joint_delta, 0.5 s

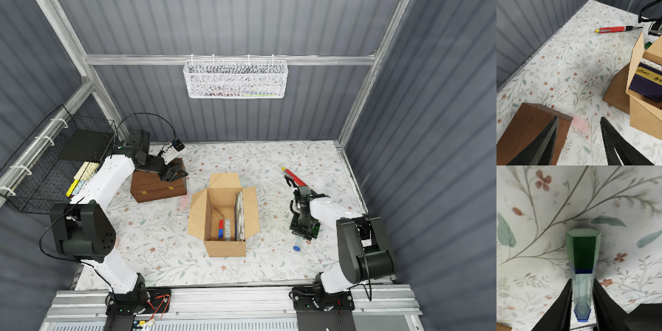R joints 10 87 43 -46 1 34, 219 -267 13, -1 -1 -100, -42 -91 1, 27. L joints -3 100 88 -49 36 48, 415 194 202, 36 -60 -71, -86 -51 0, 56. Camera -128 -49 877, 64 -1 -77, -2 -100 0

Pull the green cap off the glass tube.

R509443612467409429473 L500500500500500500501
